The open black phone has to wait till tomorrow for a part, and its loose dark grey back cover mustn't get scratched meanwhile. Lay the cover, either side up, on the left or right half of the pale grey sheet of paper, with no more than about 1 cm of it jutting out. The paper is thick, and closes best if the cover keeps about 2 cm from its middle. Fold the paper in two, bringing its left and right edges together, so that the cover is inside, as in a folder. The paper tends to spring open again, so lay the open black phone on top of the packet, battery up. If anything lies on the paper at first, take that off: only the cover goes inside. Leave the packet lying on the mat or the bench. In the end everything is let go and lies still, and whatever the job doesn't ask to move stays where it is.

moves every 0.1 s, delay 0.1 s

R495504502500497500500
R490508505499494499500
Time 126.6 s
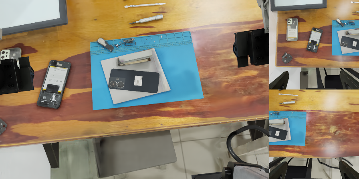C569 R557634326489588547598502518093 L426637313495592540599500513092

R477519511498485498495
R465528517498477497495
R452540522496469495492
R443547524494463495494
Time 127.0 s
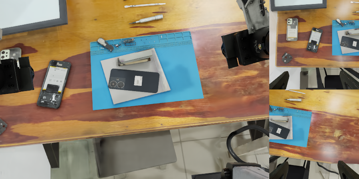C569 R547642332483589543593499537085 L426637313495592540599500513092

R438550524494459495492
R437551524494458495494
R436550523495457495492
R436550523495456495494
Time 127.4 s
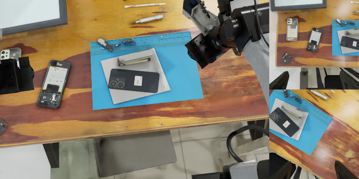C569 R527659341474593527569498573075 L426637313495592540599500513092

R436548524496456495492
R435542528498455497494
R434538530499455498492
R434539529499455499494
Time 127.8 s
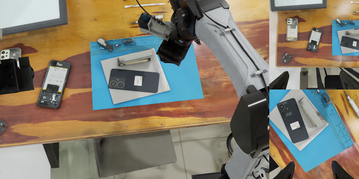C569 R506678349474596507530502595064 L426637313495592540599500513092

R441537524498458499493
R447533520498462499500
R460521516500471501500
R470512512502479503500
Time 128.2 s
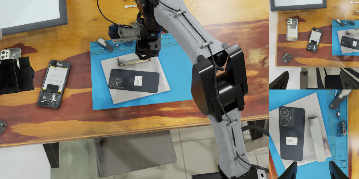C569 R491690355478597493495506600058 L426637313495592540599500513092

R482503506502487503500
R489498502501492503500
R492498499500496503500
R492500499499497502500
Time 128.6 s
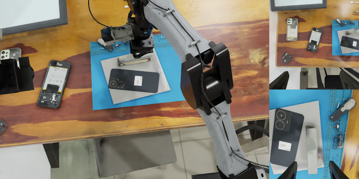C569 R486692357479597492482504598058 L426637313495592540599500513092

R493501498499498502500
R493501498499498502500
R494501497
R496501498
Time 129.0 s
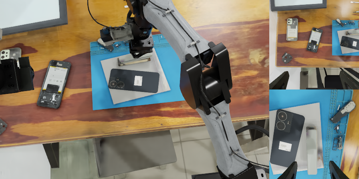C569 R486692357478597491481504598058 L426637313495592540599500513092

R497501500
hold
hold
hold
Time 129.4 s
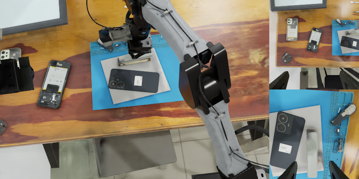C569 R484692357477597491480505598058 L426638313495592540599500513092

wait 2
R499505499
R498511497
R498524495499500500494
R498533493499500499494
R500530493
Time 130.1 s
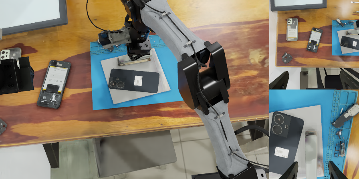C569 R483700357477597491479505598053 L426638313495592540599500513092

R502525494
R503516496
R503511497
R503505498
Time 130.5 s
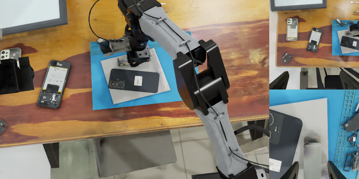C569 R483707356477597490479505598053 L426638313495592540599500513092

R503502497
R503501498
R503501498
R503501498
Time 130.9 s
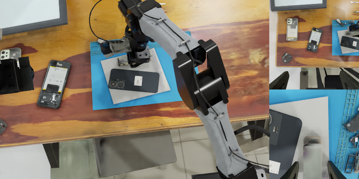C569 R483707356477597490479505598053 L426638313495592540599500513092

R503501498
R503500498
R503500498
R503500498
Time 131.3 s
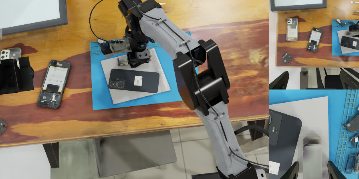C569 R483708356477597491479504598053 L426638313495592540599500513092

R503500498
R503500498
R503500498
hold
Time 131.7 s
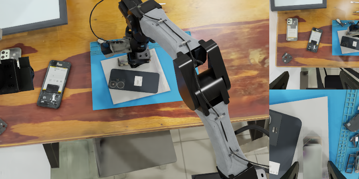C569 R483708356476597491480504598053 L426638313495592540599500513092

hold
hold
hold
R501500501500500500465
R501500501500500500465
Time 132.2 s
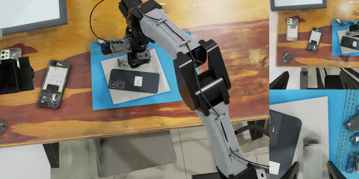C569 R483708355477597491480504598044 L426638313495592540599500513092

R500500501500499500483
R500500500500499500490
R500500501500499500490
R500500501500499500490
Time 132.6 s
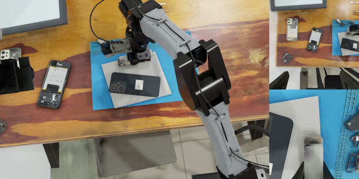C569 R483708355477597491480504598028 L426638313495592540599500513092

R499493501
R499486501
R500472504
R500458510504501503490
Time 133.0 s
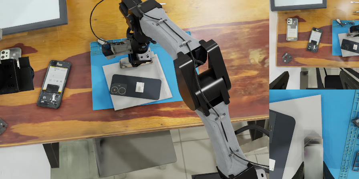C569 R485706352480597486480510597028 L426638313495592540599500513092

R512456515506504504490
R525458519507507505490
R548464521507511504490
R564469520507514504490
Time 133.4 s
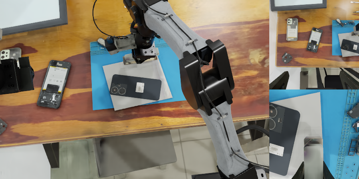C569 R493699354480597486486511598028 L426638313495592540599500513092

R572475518507515504490
R573481518507515503490
R572483517507515503490
R571483517507514503490
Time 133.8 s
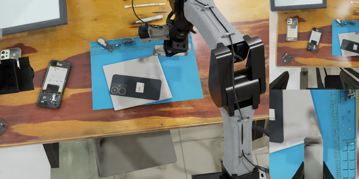C569 R519698358478597490506512599028 L426638313495592540599500513092

R571483518508514502490
R572483518508514502490
R567486517508513502490
R563488517508511501490
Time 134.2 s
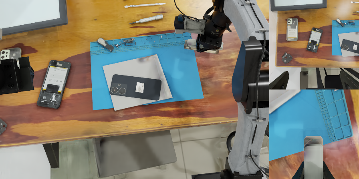C569 R545698362476597494525512596028 L426638313495592540599500513092

R546496515508508501490
R532504516508505501490
R516515513506502501490
R505526507503500501490
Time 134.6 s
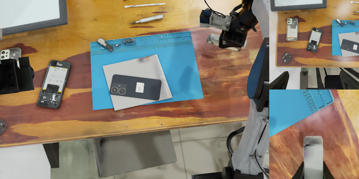C569 R558699365476597502533506594028 L426638313495592540599500513092

R501528504
R500525504
R501518505
R501514506
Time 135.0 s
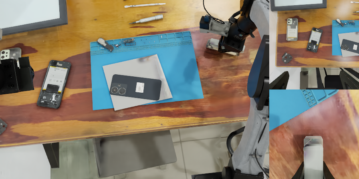C569 R558707365476597501533507594028 L426638313495592540599500513092

R501509506
R501506506
R501504506
R501504506
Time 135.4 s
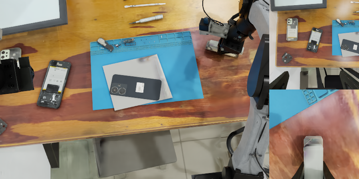C569 R558708365476597501533507594028 L426638313495592540599500513092

R501504506
R501503507
R500503505
R500501504
R500500504
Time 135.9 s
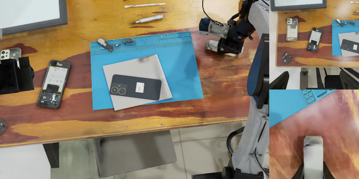C569 R558709365476597502532506594028 L426638313495592540599500513092

R500500503
R500499502
R500499502
R500499502
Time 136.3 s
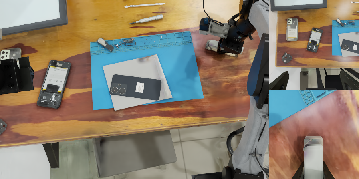C569 R558709366475597503532505594028 L426638313495592540599500513092

R500499502
R500499502
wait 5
R500499500500500500525
R500499500500500500525
R500500500500500500515
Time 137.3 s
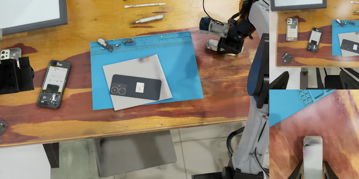C569 R558709366475597503532505594051 L426638313495592540599500513092

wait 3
R500494499
R500487499
R500469500
R500454500
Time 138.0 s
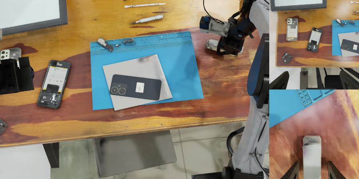C569 R558706366475597501532507594051 L426638313495592540599500513092

R497445501
R493441501504500499500
R472451491505500499510 L500506502
R452460483506500499510 L500511505499502500500
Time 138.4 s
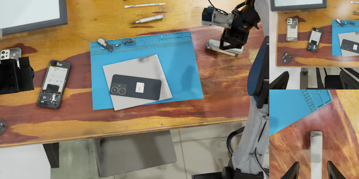C569 R557694365475597500533509594057 L426638313495592540599500513092

R431472470504500500515 L499527511498504500500
R424484464502501500510 L500539516497506500500
R426492461500502500513 L501557521495509500500
R429495460499503499509 L502566525494511499500
